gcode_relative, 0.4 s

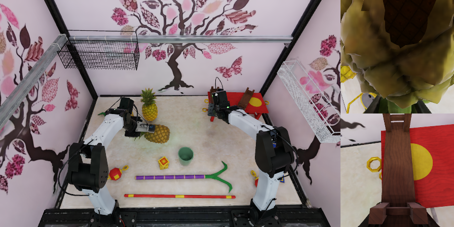R 521 -200 136, 72 -9 -69, -13 -99 -1, 48. L 392 216 115, 30 -28 -91, -93 12 -35, 39. Camera -118 65 880, 63 -1 -77, -1 -100 0

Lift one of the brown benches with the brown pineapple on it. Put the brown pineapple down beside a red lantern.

T1 G91 G1 X0.0 Y0.0 Z0.0 A0.0 B0.0 C0.0 S2.8
T2 G91 G1 X-25.6 Y46.3 Z-3.7 A1.8 B1.4 C5.9 S0.0
